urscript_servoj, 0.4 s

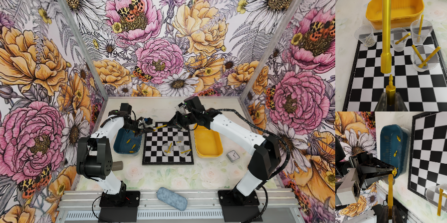R joints 38 98 85 -32 -32 56, 312 52 241, 15 79 -60, 1 -60 -80, 6. L joints -3 95 69 -50 53 85, 323 153 167, 9 -81 -58, -99 1 -17, 11. Camera -126 68 879, 64 -1 -77, -1 -100 1
servoj([0.6629, 1.7102, 1.4909, -0.5502, -0.5586, 0.9743]) # right
rq_move(239) # right
servoj([-0.0579, 1.6637, 1.2029, -0.8777, 0.9177, 1.4875]) # left
rq_move(225) # left

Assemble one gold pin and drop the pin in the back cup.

servoj([0.6629, 1.7102, 1.4909, -0.5490, -0.5586, 0.9743]) # right
rq_move(255) # right
servoj([-0.0437, 1.6730, 1.2263, -0.9082, 0.9112, 1.5138]) # left
rq_move(255) # left
